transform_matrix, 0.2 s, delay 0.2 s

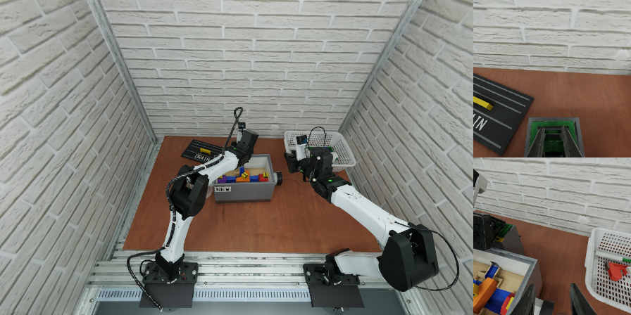R 400 -165 265, 89 31 -34, 33 -94 0, 36. L 535 39 195, 87 3 -48, 5 -100 2, 17. Camera -140 71 865, 65 -1 -76, 0 -100 2
right matrix: 0.322 0.329 0.888 0.400 0.115 -0.944 0.309 -0.165 0.940 0.003 -0.342 0.265; gripper: 0.036
left matrix: 0.483 0.051 0.874 0.535 0.042 -0.999 0.035 0.039 0.875 0.020 -0.485 0.195; gripper: 0.017

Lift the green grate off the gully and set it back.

right matrix: 0.323 0.331 0.886 0.400 0.116 -0.944 0.310 -0.165 0.939 0.002 -0.343 0.265
left matrix: 0.493 0.043 0.869 0.534 0.030 -0.999 0.032 0.038 0.870 0.011 -0.494 0.191; gripper: 0.007
